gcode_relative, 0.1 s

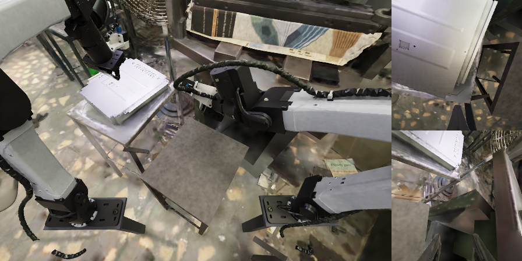R 300 -41 181, 76 37 -53, 65 -41 64, 41. L 379 247 193, 21 -5 -98, -35 -94 -3, 0. Camera -84 -2 561, 56 -1 -83, -1 -100 1

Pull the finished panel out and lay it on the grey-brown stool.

T1 G91 G1 X3.3 Y8.2 Z-8.2 A-0.9 B-1.6 C1.5 S40.3
T2 G91 G1 X2.5 Y-2.9 Z-4.5 A0.2 B0.6 C-0.7 S0.2
